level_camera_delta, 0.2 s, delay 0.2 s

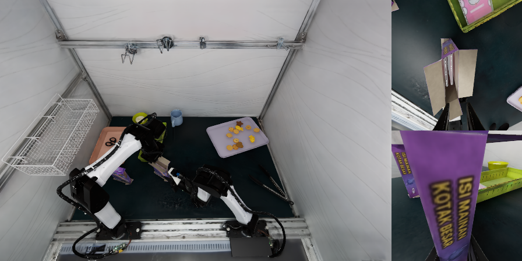R -146 881 386, -84 12 52, 53 0 85, 27. L -181 724 410, 8 99 13, 53 -15 84, 21. Camera 927, 1 78 63, 100 -1 0

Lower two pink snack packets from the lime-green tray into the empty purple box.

R500500500500500500494 L504502501497502496499
